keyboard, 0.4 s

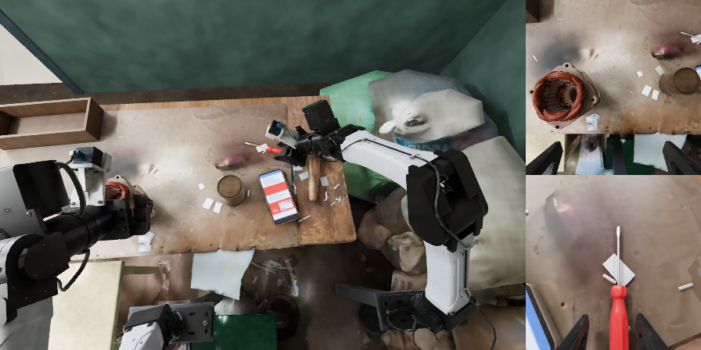R 51 702 342, -66 73 17, 28 3 96, 45. L -265 473 113, -3 88 48, 100 0 6, 94. Camera 727, 0 94 35, 100 0 0

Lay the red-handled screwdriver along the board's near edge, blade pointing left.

R> a4 f4 w2 x1
